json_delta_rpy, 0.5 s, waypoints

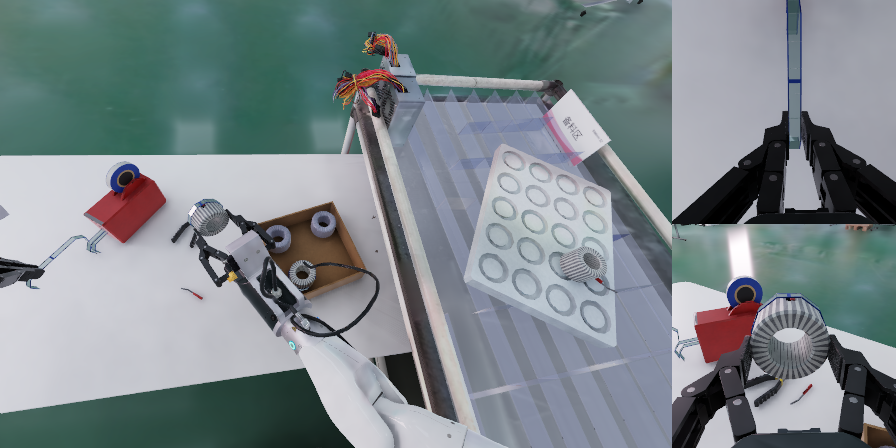R 426 126 194, 79 60 -16, 60 -80 0, 62. L 375 466 96, 23 -15 -96, -53 -85 1, 10. Camera 147 -4 717, 46 -18 -87, -9 -98 15

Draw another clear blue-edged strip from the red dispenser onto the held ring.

{"right": {"position": {"x": 0.2, "y": 0.1, "z": 0.3}, "rotation": {"roll": 0.1, "pitch": -0.1, "yaw": 0.0}, "grip": 0.45}, "left": {"position": {"x": 6.5, "y": -29.2, "z": 99.4}, "rotation": {"roll": -0.1, "pitch": 1.0, "yaw": -2.5}, "grip": 0.04}}
